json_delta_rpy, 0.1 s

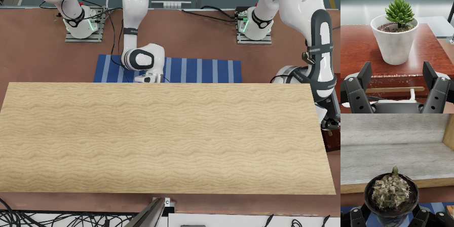R 586 -80 76, 87 -10 -48, -11 -99 0, 68. L 612 689 271, 1 96 -29, 100 -1 -1, 76. Camera 880 27 1034, -32 -1 -95, -1 100 -1

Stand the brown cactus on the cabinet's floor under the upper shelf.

{"right": {"position": {"x": 11.7, "y": 7.8, "z": 10.2}, "rotation": {"roll": 0.1, "pitch": 0.0, "yaw": 1.3}, "grip": 0.33}, "left": {"grip": 1.00}}
